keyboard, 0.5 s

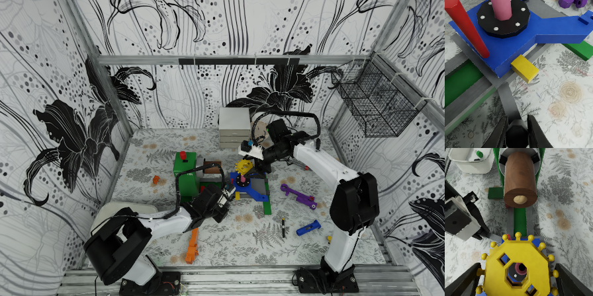R 96 692 485, -73 68 2, 4 2 100, 83. L 10 823 388, 49 72 49, 71 0 -71, 20. Camera 884, 0 77 64, 100 0 0

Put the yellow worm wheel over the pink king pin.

R> x16 L> d12 r1 x16
